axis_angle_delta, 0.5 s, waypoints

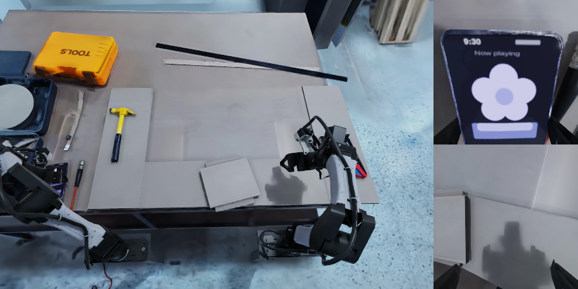R 276 -330 140, 34 36 -87, 23 -93 -29, 91. L 252 596 43, 10 -6 -99, 16 -98 7, 88. Camera -88 -24 985, 46 -3 -89, -3 -100 1

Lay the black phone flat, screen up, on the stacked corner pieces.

right position: 0.0 0.0 0.0; rotation: -0.85 -0.51 -0.14 0.8; gripper: 9.2
left position: 2.2 -6.4 6.9; rotation: 0.67 -0.71 -0.19 5.8; gripper: 7.0
